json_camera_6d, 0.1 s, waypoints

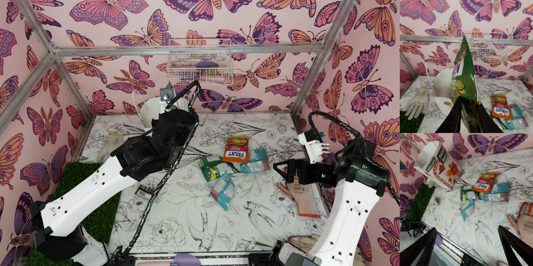R 269 101 667, -53 -7 85, 85 1 53, 94. L -76 -61 643, -3 -59 80, 100 -6 -1, 20. Camera 898, 0 -63 -78
{"right": {"position": [0.269, 0.101, 0.667], "rotation": [0.046, -0.998, -0.048, 0.849, 0.013, 0.528], "gripper": 0.094}, "left": {"position": [-0.076, -0.061, 0.643], "rotation": [-0.053, -0.802, -0.595, 0.998, -0.061, -0.008], "gripper": 0.020}}

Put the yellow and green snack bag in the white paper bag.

{"right": {"position": [0.268, 0.101, 0.666], "rotation": [0.047, -0.998, -0.049, 0.852, 0.014, 0.524], "gripper": 0.094}, "left": {"position": [-0.116, -0.105, 0.660], "rotation": [-0.315, -0.791, -0.524, 0.944, -0.316, -0.091], "gripper": 0.013}}
